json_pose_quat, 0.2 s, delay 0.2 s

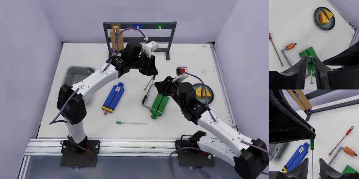R 278 -108 212, 86 45 -24, 29 -82 -49, 24. L 337 -89 232, 29 -81 -50, -73 -53 43, 16. Camera -148 8 966, 46 1 -89, 0 -100 -1
{"right": {"position": [0.278, -0.108, 0.212], "rotation": [0.299, -0.789, 0.022, -0.537], "gripper": 0.024}, "left": {"position": [0.337, -0.089, 0.232], "rotation": [0.382, 0.814, -0.299, 0.320], "gripper": 0.016}}

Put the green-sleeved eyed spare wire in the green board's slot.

{"right": {"position": [0.283, -0.102, 0.213], "rotation": [0.291, -0.791, 0.027, -0.537]}, "left": {"position": [0.337, -0.089, 0.233], "gripper": 0.000}}
